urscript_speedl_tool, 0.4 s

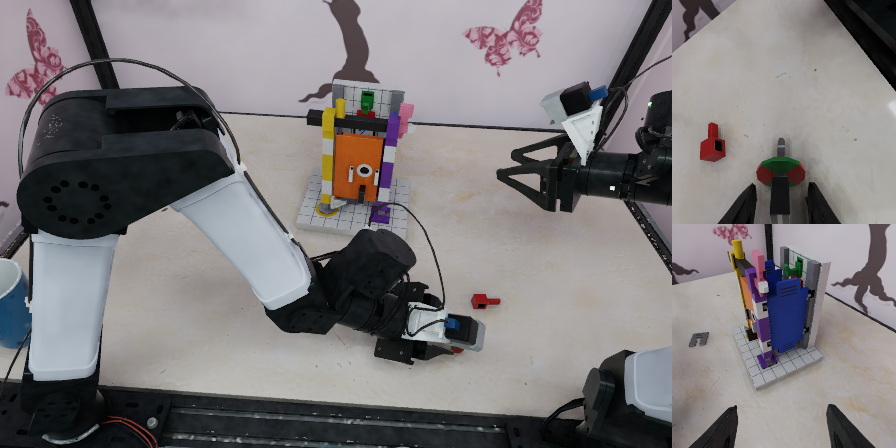R 262 352 496, -76 31 57, 60 1 80, 59. L 167 518 321, 84 54 6, -24 46 -85, 36. Camera 543, 2 69 72, 100 -3 0

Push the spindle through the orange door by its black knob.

speedl(in_tool([0.000, 0.000, 0.000, 0.00, 0.00, 0.00]), a=5) # right
rq_move(93) # right
speedl(in_tool([-0.001, 0.002, 0.000, 0.00, 0.00, 0.01]), a=5) # left
rq_move(255) # left
